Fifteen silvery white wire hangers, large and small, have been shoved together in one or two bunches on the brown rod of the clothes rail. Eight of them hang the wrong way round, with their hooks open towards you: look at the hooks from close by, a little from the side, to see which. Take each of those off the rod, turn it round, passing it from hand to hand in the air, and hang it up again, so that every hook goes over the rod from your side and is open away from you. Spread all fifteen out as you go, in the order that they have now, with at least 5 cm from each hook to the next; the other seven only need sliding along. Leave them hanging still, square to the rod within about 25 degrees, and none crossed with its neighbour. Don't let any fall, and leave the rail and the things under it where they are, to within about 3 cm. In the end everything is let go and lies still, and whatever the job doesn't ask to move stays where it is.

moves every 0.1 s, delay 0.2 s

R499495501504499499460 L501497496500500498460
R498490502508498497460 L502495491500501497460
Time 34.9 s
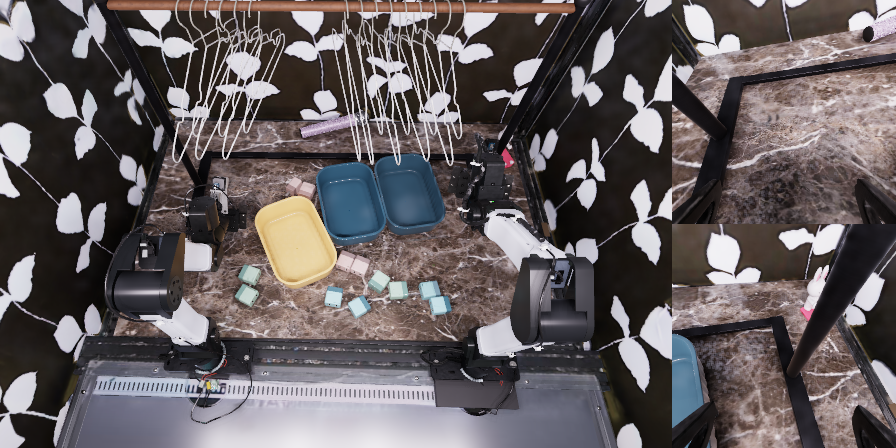C561 R592702398530555578595488472095 L426724393496546589599516496094

R495485494514495495460 L503485480502501494460
R493477488520492493464 L503474473505502491471
R486468471526488491473 L503460465509502488481
R479460461531484490491 L503453460512503487495
R474456451532483491500 L505447457515504486500
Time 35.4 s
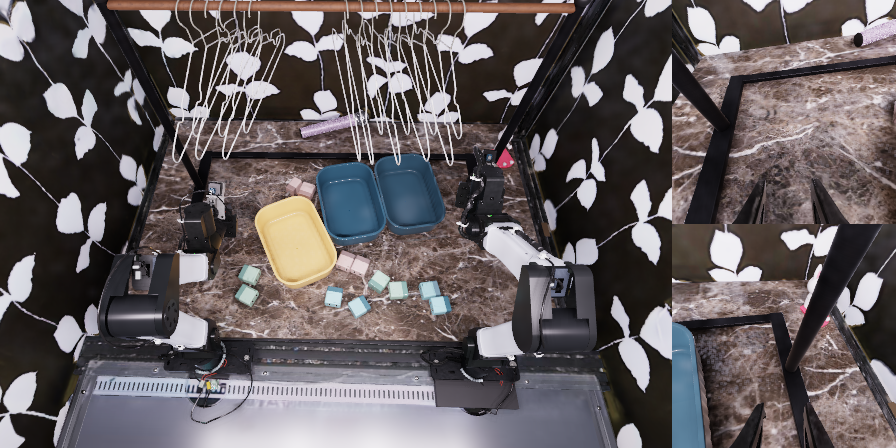C561 R592704393529549582596486475024 L426719386499544590599512496030

R472454447531483492500 L506445456516506486500
R472450451529484495500 L506437457518507487500
R473450455525486498500 L507432457520509488500
R473442459523486502500 L507427459520509490500
R472440460520486504500 L507419461521509493500
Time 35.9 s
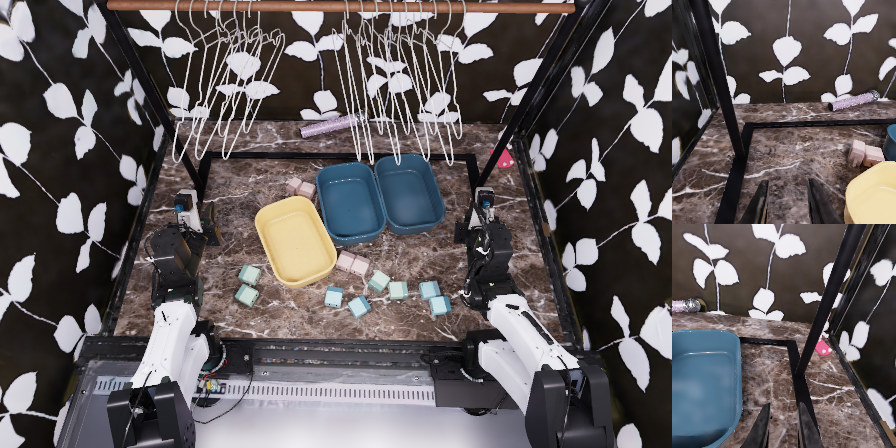C561 R582692371514516598598484489019 L424691369505513599600500495028

R472436463517486506500 L507418467519508496500
R471428467516486507500 L507419470518507498500
R476426474514488508500 L507434478514506500500
R482427477514490509500 L506445483511505501500
R490441484510494509500 L506459489509504502500
